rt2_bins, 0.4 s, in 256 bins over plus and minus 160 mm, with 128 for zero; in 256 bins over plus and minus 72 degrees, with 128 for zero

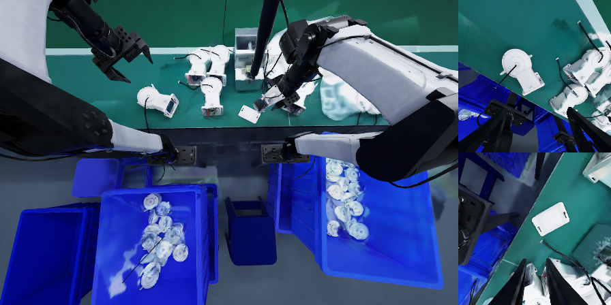R 177 -167 111, -4 17 -99, 85 52 5, 32. L 255 290 204, 12 -3 -99, 63 -77 10, 95. Camera -84 3 569, 17 -1 -99, -2 -100 0

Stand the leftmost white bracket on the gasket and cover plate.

0 122 96 128 153 142 74 136 120 125 84 119 146 156 0
